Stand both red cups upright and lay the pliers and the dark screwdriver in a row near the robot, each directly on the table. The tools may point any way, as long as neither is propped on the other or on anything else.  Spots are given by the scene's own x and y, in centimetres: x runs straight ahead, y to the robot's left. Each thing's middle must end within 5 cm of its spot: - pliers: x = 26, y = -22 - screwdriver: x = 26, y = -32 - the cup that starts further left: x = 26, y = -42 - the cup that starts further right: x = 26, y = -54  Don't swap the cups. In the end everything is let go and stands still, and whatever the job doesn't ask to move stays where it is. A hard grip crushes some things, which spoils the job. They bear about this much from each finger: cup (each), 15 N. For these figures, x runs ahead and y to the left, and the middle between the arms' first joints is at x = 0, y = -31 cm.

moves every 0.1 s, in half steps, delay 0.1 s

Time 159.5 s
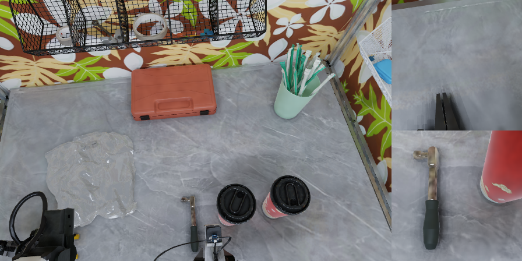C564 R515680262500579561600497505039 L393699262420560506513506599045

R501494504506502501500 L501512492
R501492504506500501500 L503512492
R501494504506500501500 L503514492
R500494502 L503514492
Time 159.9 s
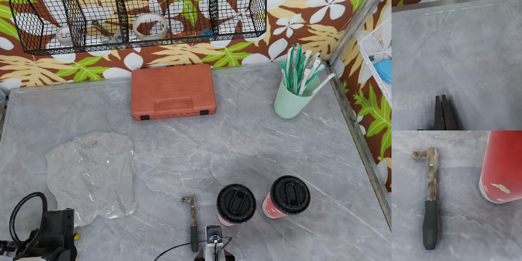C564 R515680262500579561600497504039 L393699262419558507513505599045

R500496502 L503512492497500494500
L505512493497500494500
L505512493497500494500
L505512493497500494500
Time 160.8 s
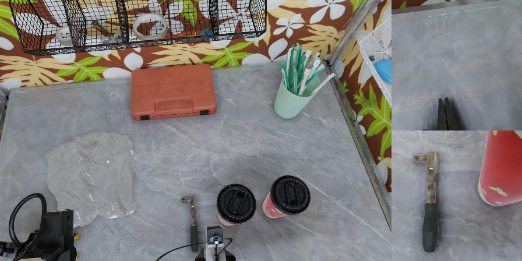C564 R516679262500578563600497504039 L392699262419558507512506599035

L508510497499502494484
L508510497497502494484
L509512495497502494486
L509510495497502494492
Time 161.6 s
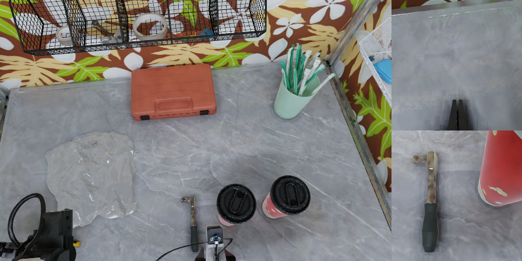C564 R516679262500578563600497504039 L392699262419558507512505599021

L508510497499502494490
L506510497499502494490
L506510497497502494490
L506510497497502494490
L508510497497502494490
L508510497497502494490
L508510497497502494490
L508510497499502494490
L508510499499502494490
L508510499499502494490
L506498497499502494490
L506484497497502494490
L508464499499502494490
L508444499
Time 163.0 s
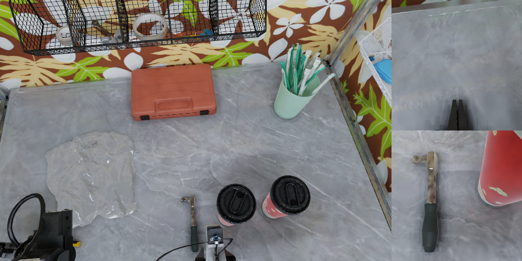C564 R516679262500578563600497504039 L392699261420560507512505599021

L505424507
L498402516505498509490
L493410525510496515490
L489428521510496517490
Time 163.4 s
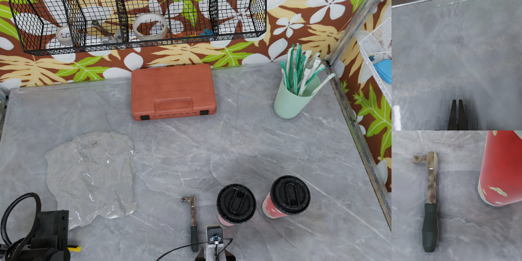C564 R516679262500578563600497504039 L395695259426567505514509599021

L484448512508496517490
L482452514510496517490
L481450522514496518490
L481450524516496518490
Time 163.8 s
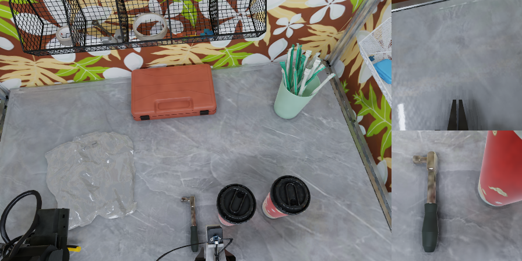C564 R516679262500578563600497504039 L396693259426567503514512598021

L481452524516498518490
L482460516512498518490
L483472508506498517490
L487482504502498512490
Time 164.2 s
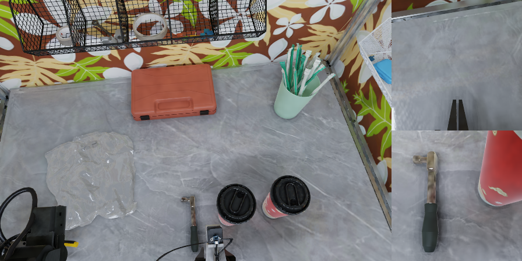C564 R516679262500578563600497504039 L395689261424565506513506599021

L491488505501498510490
L496494503
hold
L500504498
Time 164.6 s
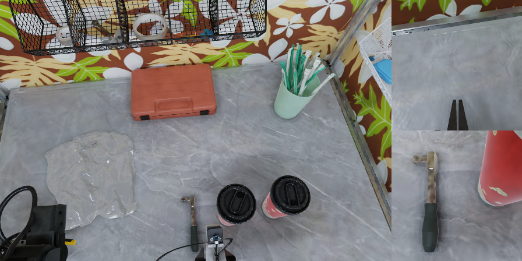C564 R516679262500578563600497504039 L394687262421560506512506599021

L500506498
L500506498
L500504498
hold
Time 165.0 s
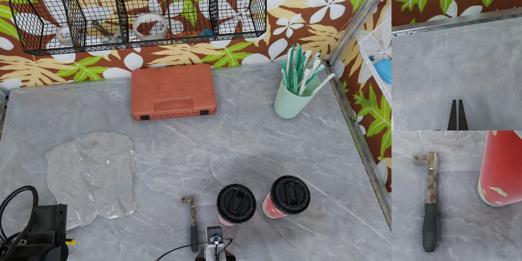C564 R516679262500578563600497504039 L394687262420560506512506599021

hold
L526500505500514498490
L553500513500528498490
L575498516500542498490
L581498510500546498490
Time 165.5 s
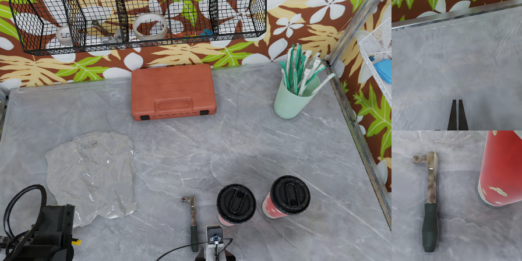C564 R516679262500578563600497504039 L399686264421560514521505598021

L580498508498546500490
L581500510496546499490
L581500512494548501490
L579502510494548501490
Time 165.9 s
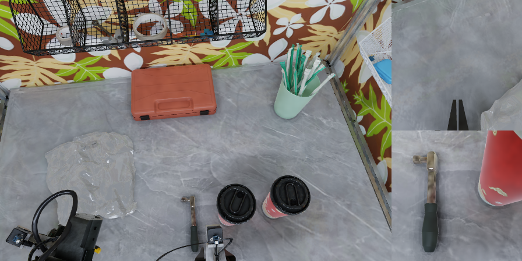C564 R516679262500578563600497504039 L413685268428560535545503589021

L579500512496548501490
L579500514496550499490
L580500518498550500490
L582500521498552500490
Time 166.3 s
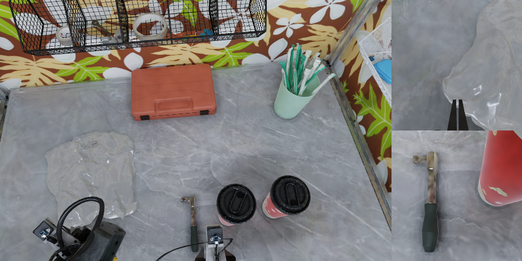C564 R516679262500578563600497504039 L426684272438559552566504575021

L587504525496554499490
L589504528496556498490
L591506530498556498490
L593510530498558498490
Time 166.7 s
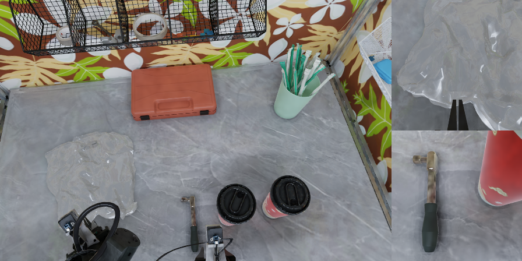C564 R516679262500578563600497504039 L438683276452558566583505556021

L597514531498560498490
L599518533498560498490
L603520533499560496490
L604518536501560496490
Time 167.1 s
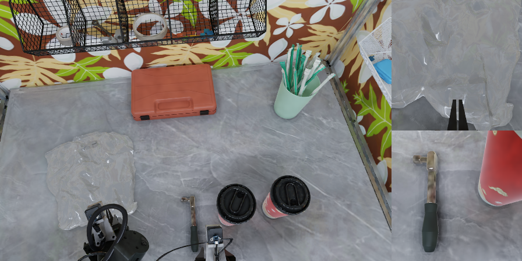C564 R516679262500578563600497504039 L450684280469558575594507533021

L606520536503562494490
L608518536503562494490
L604520536505558493490
L597516533505552491490
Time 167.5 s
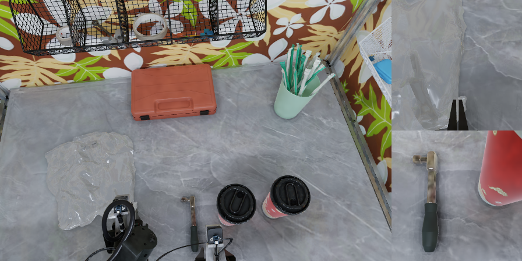C564 R516679262500578563600497504039 L462690285487560579599509509021

L587508531507546489490
L575502530510536487490
L565498529512528485490
L555496527512522485490
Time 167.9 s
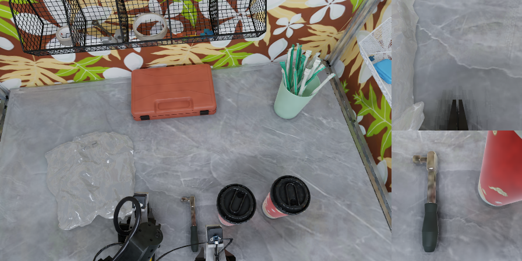C564 R516679262500578563600497504039 L470696288500562578599510492021

L549492525510520485490
L547488524510518485490
L542484522510514487490
L538486519510512487490
